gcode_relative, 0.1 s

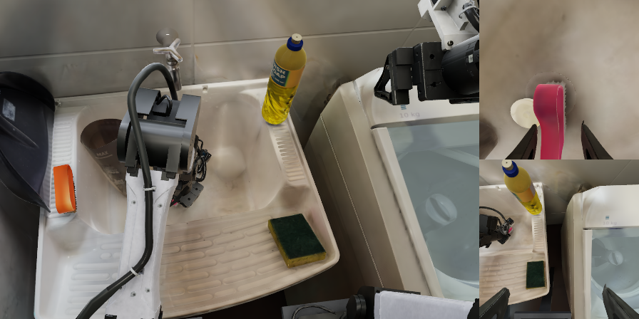R 273 -224 567, 48 -1 -88, 1 -100 2, 92. L 392 105 26, 20 1 -98, -62 -77 -13, 43. Camera -18 92 902, 49 -16 -86, -13 -99 11

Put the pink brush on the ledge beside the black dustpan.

T2 G91 G1 X0.1 Y-0.1 Z-2.4 A0.0 B0.0 C0.0 S43.7
